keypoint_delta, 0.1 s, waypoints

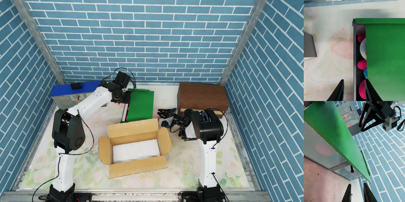R 63 794 577, -88 2 48, 19 -91 38, 16. L -146 738 624, 4 86 51, 100 -1 -6, 32. Camera 875, 2 77 64, 100 -2 0

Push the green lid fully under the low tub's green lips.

R498489499506489511505524507 L500498499495500502504499502
